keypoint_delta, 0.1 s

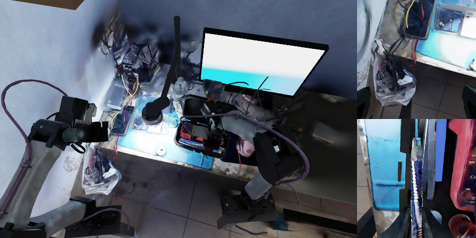R 113 860 392, -19 98 -2, 25 7 97, 10. L -316 676 364, 0 88 47, 100 -3 4, 89. Camera 937, -1 85 53, 100 2 0

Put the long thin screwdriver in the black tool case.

R463499514498501530496497508 L497500504501498505492498498
